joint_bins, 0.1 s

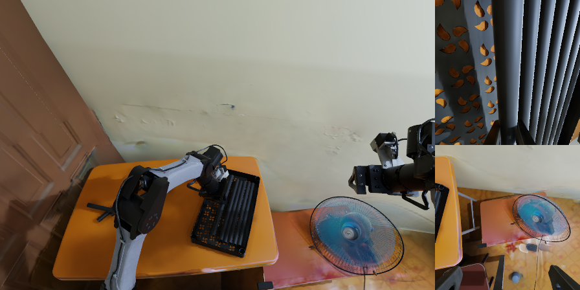R joints -12 77 100 -83 -5 -11, 283 -353 310, 49 -1 -87, 0 -100 1, 92. L joints -28 123 93 -49 26 -16, 358 40 34, -8 -45 -89, -22 -86 46, 16. Camera -85 34 819, 68 4 -73, 6 -100 0

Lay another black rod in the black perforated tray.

128 128 128 128 128 128 255 128 128 129 127 127 128 0
